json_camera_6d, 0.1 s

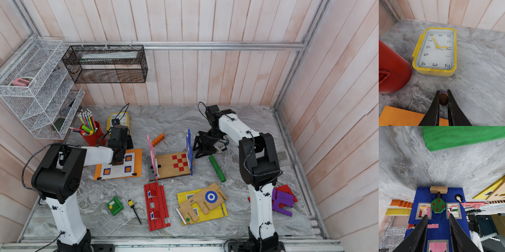R 32 118 928, -53 62 57, 20 75 -63, 37. L -328 65 1021, -22 -19 96, 96 -20 18, 15. Camera 877, 0 -64 -77
{"right": {"position": [0.032, 0.118, 0.928], "rotation": [0.824, 0.218, 0.523, 0.202, 0.750, -0.630], "gripper": 0.037}, "left": {"position": [-0.328, 0.065, 1.021], "rotation": [-0.152, -0.961, -0.230, 0.963, -0.196, 0.182], "gripper": 0.015}}

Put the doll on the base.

{"right": {"position": [0.032, 0.118, 0.928], "rotation": [0.824, 0.218, 0.523, 0.202, 0.750, -0.630], "gripper": 0.037}, "left": {"position": [-0.325, 0.044, 0.971], "rotation": [-0.141, -0.963, -0.229, 0.968, -0.183, 0.172], "gripper": 0.000}}
